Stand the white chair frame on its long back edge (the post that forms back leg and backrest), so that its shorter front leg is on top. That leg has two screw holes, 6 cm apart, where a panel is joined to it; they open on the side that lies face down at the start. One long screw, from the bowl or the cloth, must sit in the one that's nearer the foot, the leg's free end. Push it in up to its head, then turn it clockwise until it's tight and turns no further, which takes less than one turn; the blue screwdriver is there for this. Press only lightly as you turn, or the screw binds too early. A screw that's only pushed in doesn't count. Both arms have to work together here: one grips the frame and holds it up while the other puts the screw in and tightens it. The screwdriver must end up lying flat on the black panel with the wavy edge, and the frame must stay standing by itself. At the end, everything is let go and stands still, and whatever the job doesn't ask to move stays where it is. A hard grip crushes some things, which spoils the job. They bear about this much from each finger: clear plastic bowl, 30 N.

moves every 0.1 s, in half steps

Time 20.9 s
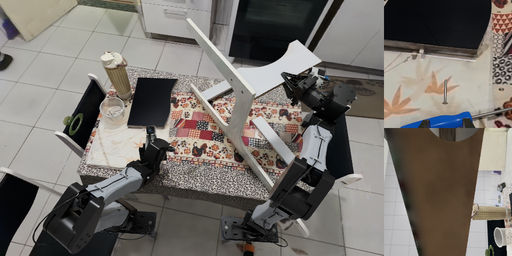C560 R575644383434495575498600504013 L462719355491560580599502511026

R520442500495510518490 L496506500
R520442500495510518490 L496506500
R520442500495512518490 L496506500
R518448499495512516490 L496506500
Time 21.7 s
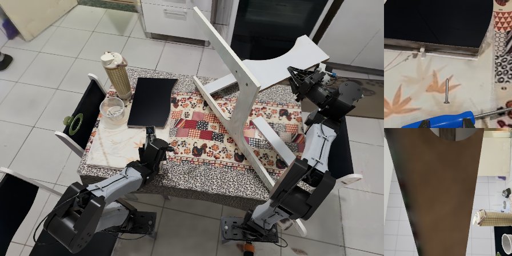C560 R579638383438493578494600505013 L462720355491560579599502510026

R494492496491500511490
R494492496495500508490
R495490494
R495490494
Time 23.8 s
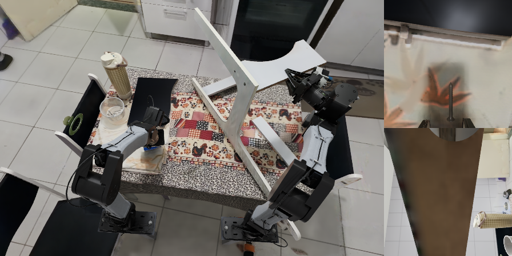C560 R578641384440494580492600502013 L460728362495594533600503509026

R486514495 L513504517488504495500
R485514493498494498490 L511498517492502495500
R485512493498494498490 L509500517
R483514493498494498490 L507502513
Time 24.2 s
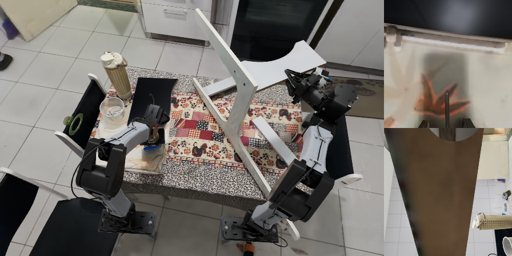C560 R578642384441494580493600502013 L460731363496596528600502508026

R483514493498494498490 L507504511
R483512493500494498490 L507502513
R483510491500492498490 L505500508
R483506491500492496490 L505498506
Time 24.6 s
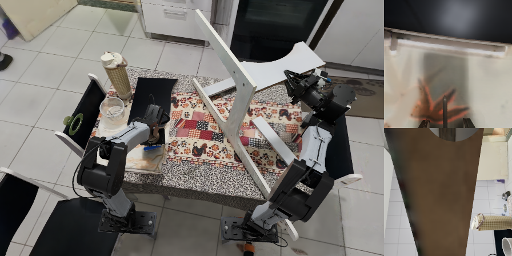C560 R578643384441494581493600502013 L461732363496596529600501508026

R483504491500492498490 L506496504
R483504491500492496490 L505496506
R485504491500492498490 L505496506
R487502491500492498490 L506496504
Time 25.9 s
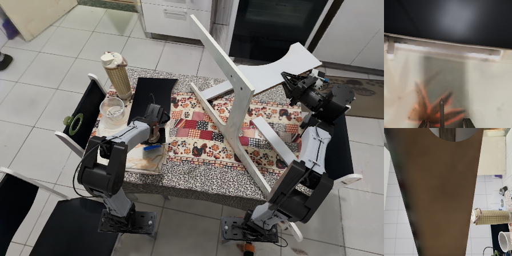C560 R575644383438496578494600501013 L461731364497596529600501508026

L498500500
L498502500
R502496500 L498504500
R502496500 L496506500
R502496500 L496508500
R502496500 L496510498
L496512498
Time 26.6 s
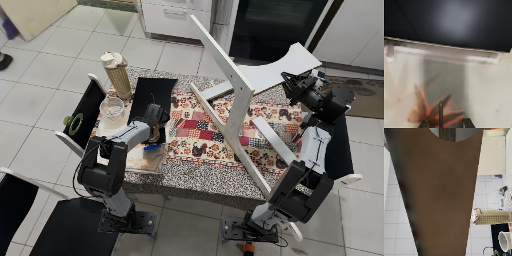C560 R575644383438496578494600501013 L461731365497595530600500508026

R502496500 L496514496
L495516494
R502496500 L495518492
L495518492
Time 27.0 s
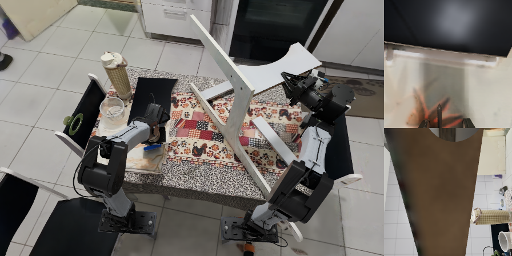C560 R575644383438496578494600501013 L461731365498595531600500508026

L493518489
L493518487
L493518489
L493518487
L493516487
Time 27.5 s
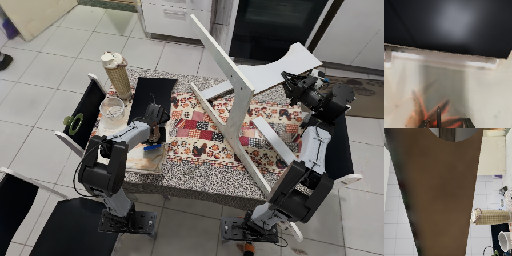C560 R575644383438496578494600501013 L461732366498595531600500508026

L500500500500500500500
hold
L500498500
L500496498
L500494498
L500492498
L500492498
L500490498
L500488498
L500486498
L500484498
L500480498
L500480500
L500480500502500500495
L502480502502500498495
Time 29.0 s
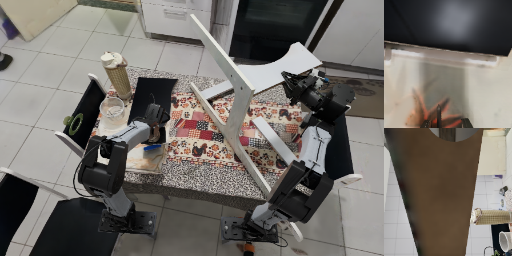C560 R575644383438496578494600501013 L461732365498595530600500508023

L502480502502500500490
L502480504504500500490
L502480504504500500491
L502482506504500498493
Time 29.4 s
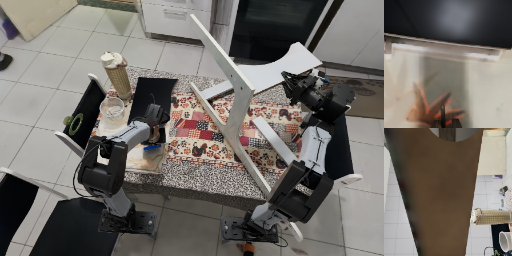C560 R575644383438496578494600501013 L461732364497596529600500508008

L501482508506500498495
L503484510506500498495
L501488508
L502492506
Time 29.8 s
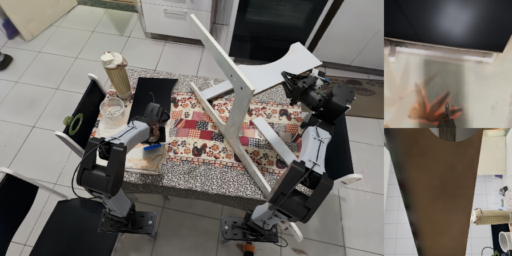C560 R575644383438496578494600501013 L461730365498595530600500508002

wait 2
L500500502500500500505
hold
L492488505498504502500
L483478507496510502500
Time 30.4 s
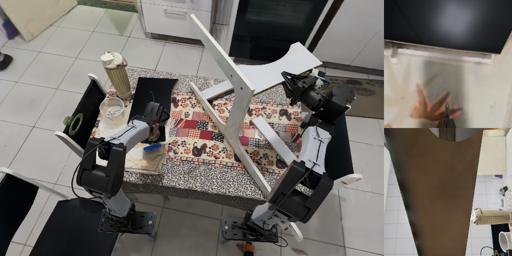C560 R575644383438496578494600501013 L461728365498595530600500507003

L473480514498516500500
L472490518500522498500
L479498510498522498500
L487504507498522498500
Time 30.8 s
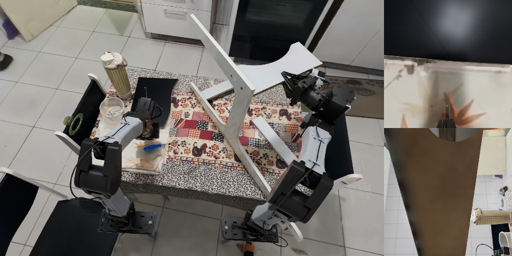C560 R575644383438496578494600501013 L455726368499595530600501500003

L493508507498520498500
L491510507498518498500
L493510507498514498500
L500518506498510498500
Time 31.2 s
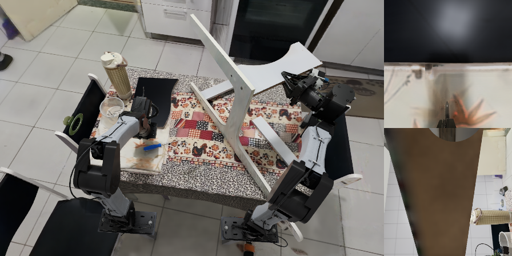C560 R576644383438496578494600501013 L453726369501595530600502493003

L504524504498506496500
L506528502496504496500
L502532494492502497500
L503532490492502497500
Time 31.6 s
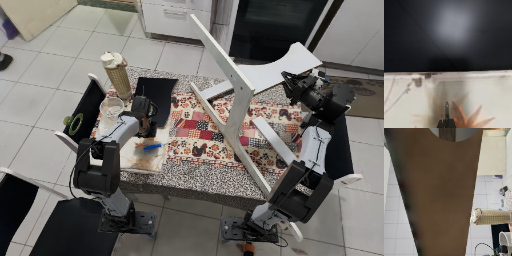C560 R576644383438496578494600501013 L453725370502594533600501491003

L503532490492502497500
L503532490490502497500
L501532488490500497500
L501532488490500499500
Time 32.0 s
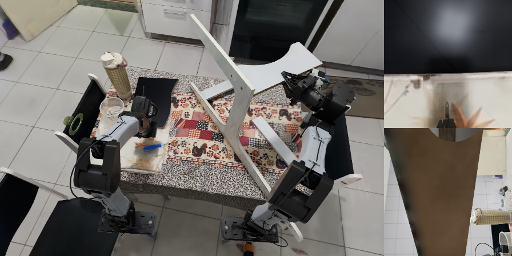C560 R576644383438496578494600501013 L454726371502595532600501490003

L501528490492500499500
L501520490
L501512492
L500508494
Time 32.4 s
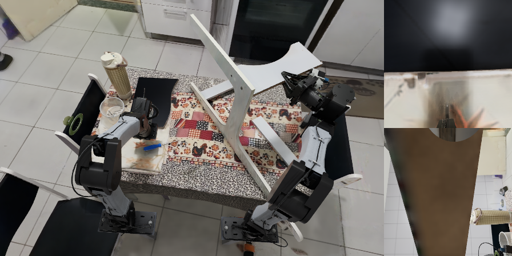C560 R576644383438496578494600501013 L454729370503595530600500490003

L500504498
hold
hold
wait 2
L500504500
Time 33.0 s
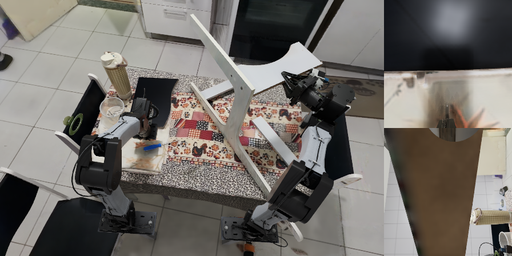C560 R576644383438496578494600501013 L454729369503596529600500490003

L500510500
L500514498
L498516496496500502500
L498510498
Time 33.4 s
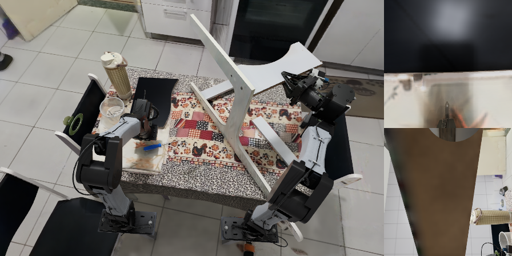C560 R576644383438496578494600501013 L454731369503596529600500490003

hold
hold
hold
L500498502500500500524
L500498502500500500524
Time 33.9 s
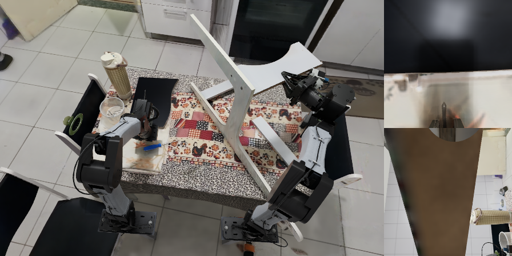C560 R576644383438496578494600501013 L454732369504596528599499490019

L498500502500500502513
hold
hold
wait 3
L496472498508500501500
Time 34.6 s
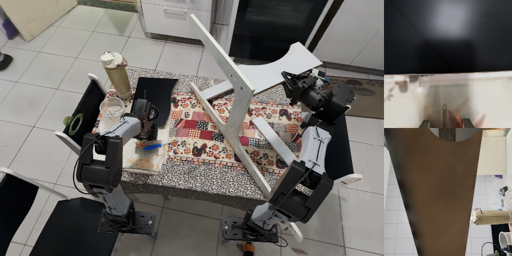C560 R576644383438496578494600501013 L454732369503596528600500490025

L498444494516500499500
L498436480532500497500
L499432466547500494500
L500446456553502494500
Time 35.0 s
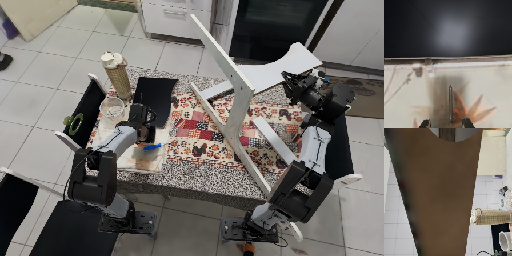C560 R576644383438496578494600501013 L453725367504589545600500491025

L500460450549502494500
L500468448547502494500
L504470452545502496500
L507476464532502497500
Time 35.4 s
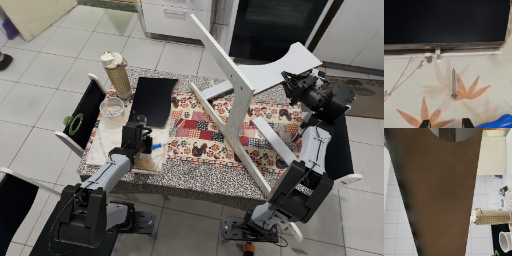C560 R576644383438496578494600501013 L451720360505575566600501491025

L506482470531502494500
L506488474533502495500
L506490474531502494500
L507498485518502495500
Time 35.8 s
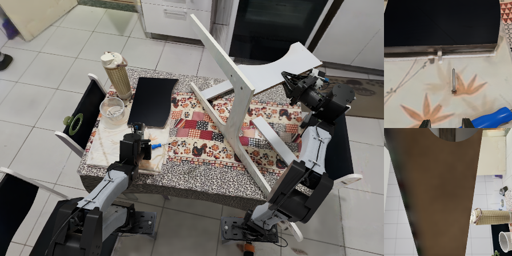C560 R576644383438496578494600501013 L451719357505563577600502492025

L508504495508502497500
L510508501504504496500
L512514503
L512516501
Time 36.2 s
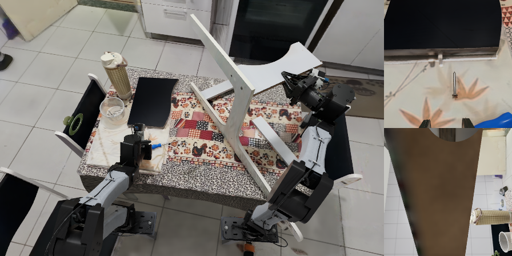C560 R576644383438496578494600501013 L451720358505562579600502492025

L510510497
L510504495
L510500495
L511498493502504496500
L509498493502504496500
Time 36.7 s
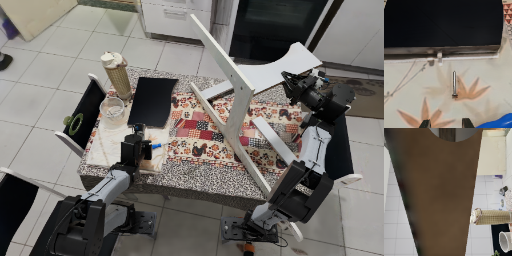C560 R576644383438496578494600501013 L451721358505562578600502492025

L508498495504504496500
L510496495504504496500
L508494497
L508492499
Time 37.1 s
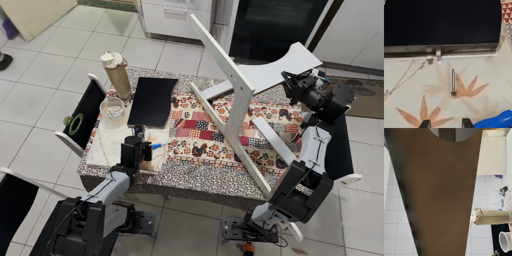C560 R576644383438496578494600501013 L451721357506561579600502492025

L506496500
hold
hold
hold
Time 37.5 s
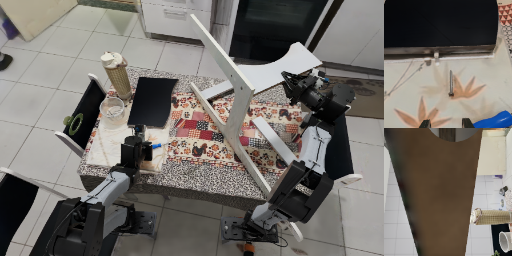C560 R576644383438496578494600501013 L452721357507561579600501491025

hold
L505516514
L508530527
L508546527494502502500
L504544522492502501500
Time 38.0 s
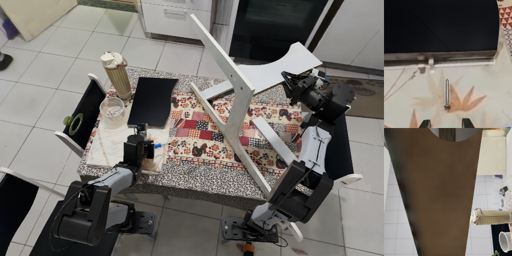C560 R576644383438496578494600501013 L453725361508560580600500490025

L504530520
L504518520
L502512522
L500510522
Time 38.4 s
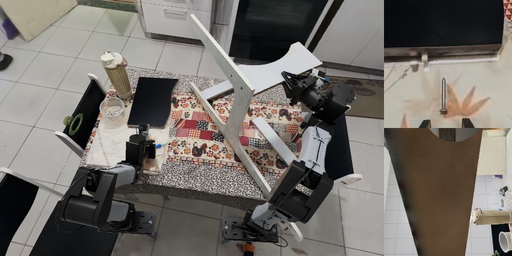C560 R576644383438496578494600501013 L454729363508561579599500490025

L500510520
L501514518
L499516518
L499516514
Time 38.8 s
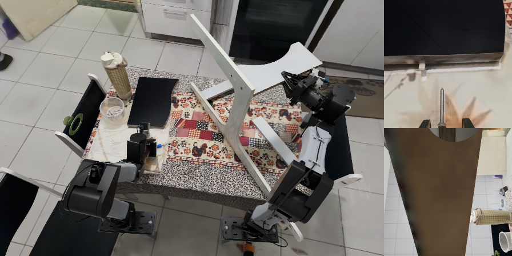C560 R576644383438496578494600501013 L455729366508559580599500490025

L497514508
L496514504
L496512502
L496512502
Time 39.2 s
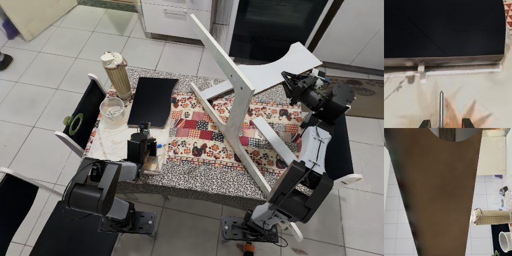C560 R576644383438496578494600501013 L455730366509559580599500490025

L496512502
L496512500
L498510498
L498510496
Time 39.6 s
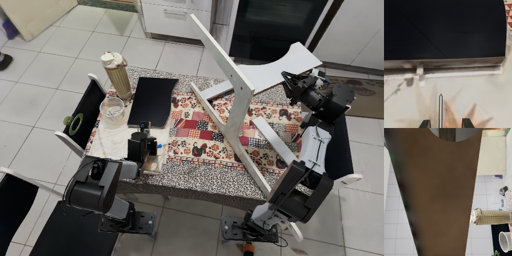C560 R576644383438496578494600501013 L455730367509559580599500490025

L498508496
L498508496
L498508496
L498506496
L498506496
L498504496
L496502496496500502495
L493500493492500503495
L491496493490500503500
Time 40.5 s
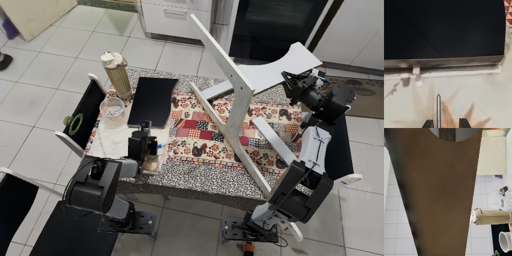C560 R576644383438496578494600501013 L455730367509563577599499489021

L487492493490498503500
L488492497
L492490501
L494488503
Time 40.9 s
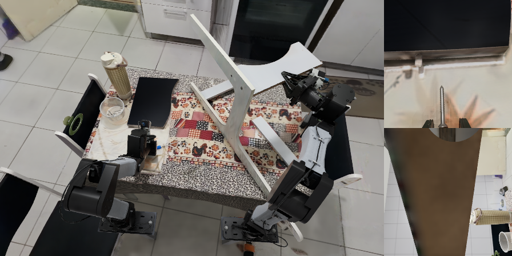C560 R576644383438496578494600501013 L455731366509567574599500488021

L494488503
L494488503
L494490503
L496490504
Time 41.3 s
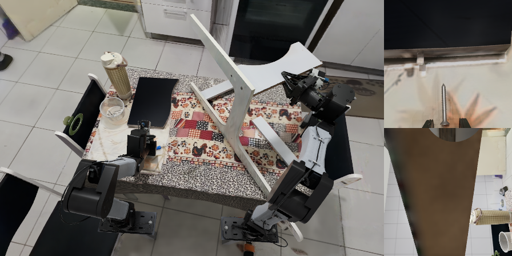C560 R576644383438496578494600501013 L454731365508567574599500489021

L498492504
L498492504
L500492504
L500492504
L502494502
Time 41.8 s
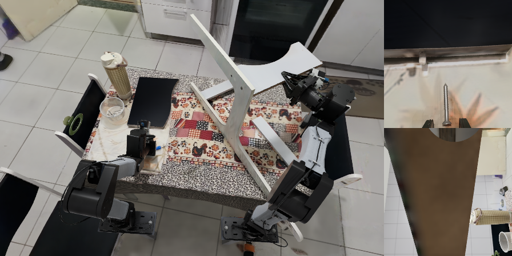C560 R576644383438496578494600501014 L454731365508567574599500489021

L502494502
L502496502
L502494502
L502496502
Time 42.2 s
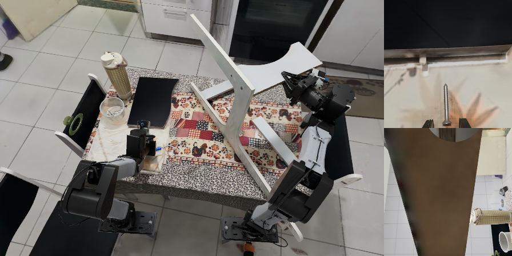C560 R576644383438496578494600501014 L454730365508567574599500489021

L502496502
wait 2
L502500502
L500504504500496500500
L500506504
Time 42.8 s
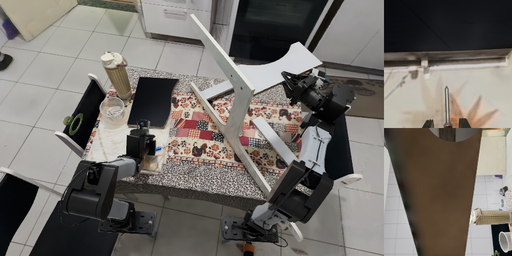C560 R576644383438496578494600501014 L454730366507566575600500490021

L500510504500494500500
L502512502
L502516498
L500516496494498502500
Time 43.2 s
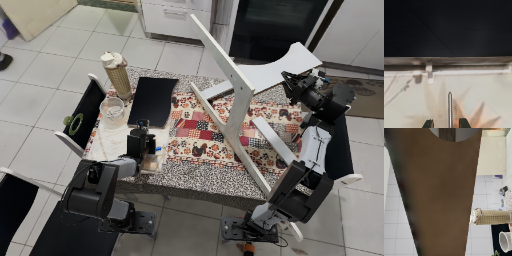C560 R576644383438496578494600501014 L453729367506565576600500492021

L502516496
L502512496
L502506498
hold
